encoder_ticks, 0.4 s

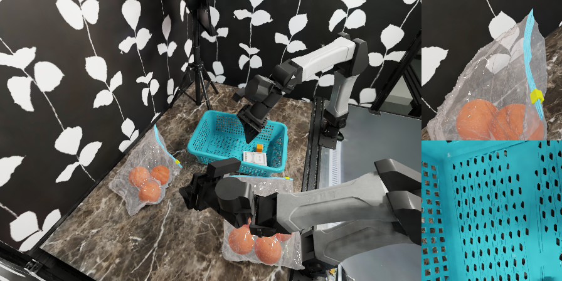R joints 47 105 90 -46 8 48, 289 17 125, 42 26 -87, 2 -96 -28, 38. L joints 13 71 28 29 32 33, 377 321 146, 92 -33 -20, -39 -82 -43, 39. Camera 169 593 677, 31 -64 -70, -90 -45 0
2582,3245,3072,1524,2134,2591,38,2193,2854,2369,2383,2411,2423,39

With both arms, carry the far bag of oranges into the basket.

2597,3277,3140,1566,2167,2701,37,2133,2948,2336,2535,2372,2507,39
